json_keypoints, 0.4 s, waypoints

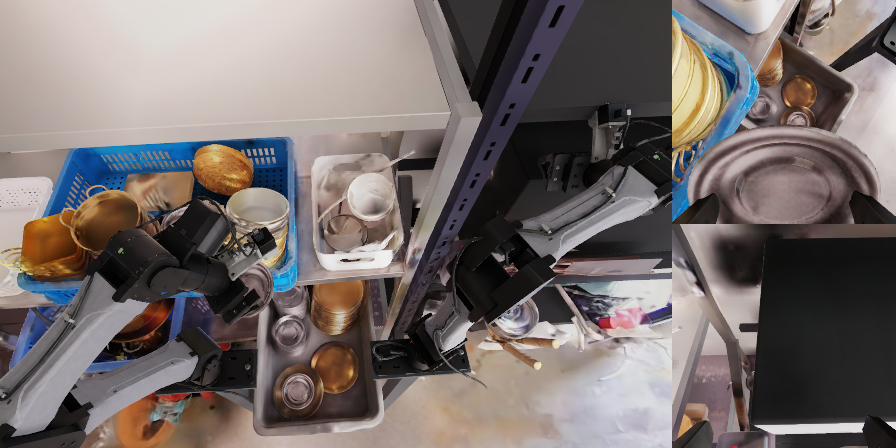R 270 -505 773, 84 -1 -54, -1 -100 1, 92. L 98 110 669, 18 -36 -91, -85 -53 4, 81. Camera -175 -36 1307, 53 -3 -85, -7 -100 0
{"right": {"points": [169.2, -503.1, 837.6, 271.0, -448.6, 772.9, 269.9, -560.6, 773.7]}, "left": {"points": [76.8, 153.6, 778.3, 55.5, 83.2, 670.8, 141.4, 136.9, 666.4]}}

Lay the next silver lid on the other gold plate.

{"right": {"points": [169.2, -502.9, 837.8, 271.0, -448.4, 773.1, 269.9, -560.3, 773.9]}, "left": {"points": [76.9, 91.1, 733.9, 29.2, 34.3, 624.2, 127.9, 85.7, 611.8]}}
